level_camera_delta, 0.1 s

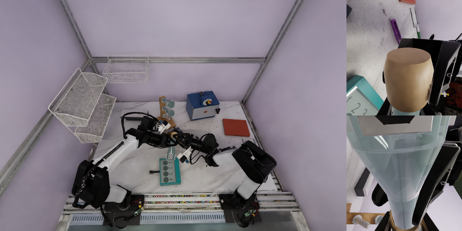R 16 686 399, -95 -10 30, 4 -98 -22, 36. L 5 696 363, 87 49 -2, 47 -84 -28, 28. Camera 882, 1 78 63, 100 -1 0

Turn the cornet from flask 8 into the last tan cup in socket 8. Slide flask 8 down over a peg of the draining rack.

R500501501500500500488 L500499498497501499486
